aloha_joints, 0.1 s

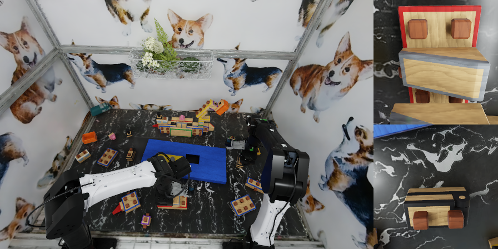R joints -8 115 91 -66 0 -77, 380 -352 71, -1 -2 -100, 95 -32 0, 85. L joints -57 105 79 -63 0 34, 183 20 79, 1 -2 -100, -100 1 -1, 63. Camera -49 -51 803, 65 0 -76, 2 -100 2
[-0.988, 1.832, 1.375, -1.095, 0.001, 0.599, 0.68, -0.138, 2.001, 1.591, -1.158, 0.009, -1.347, 0.92]

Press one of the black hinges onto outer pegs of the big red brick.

[-0.988, 1.850, 1.349, -1.076, -0.007, 0.600, 0.24, -0.133, 2.015, 1.591, -1.135, -0.007, -1.376, 0.93]
